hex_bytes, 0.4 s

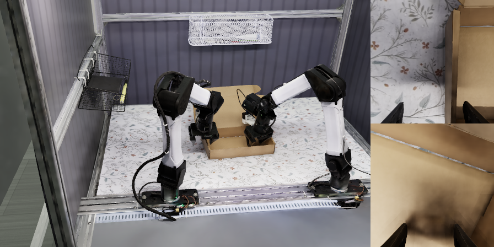R 297 873 1338, -11 96 27, 90 -2 44, 56. L 66 834 1282, -7 95 30, 99 2 16, 69. Camera 889, 0 50 87, 100 0 0

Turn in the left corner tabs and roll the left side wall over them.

86682276C7F683982C65591B7575887E989E7FF5B2
